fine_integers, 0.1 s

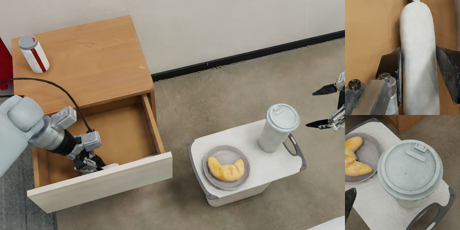R 404 -410 441, 46 50 -73, 75 -66 1, 101. L 510 136 254, -25 -45 -86, -97 5 25, 30. Camera 92 77 1134, 51 -18 -84, -34 -94 0
40403,-41032,44132,-24455,-11063,-9678,10055,50977,13566,25388,18541,-18430,2022,2963

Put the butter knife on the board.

39831,-42336,43657,-24779,-10275,-9804,9148,51342,13824,26731,18518,-18500,2226,1698
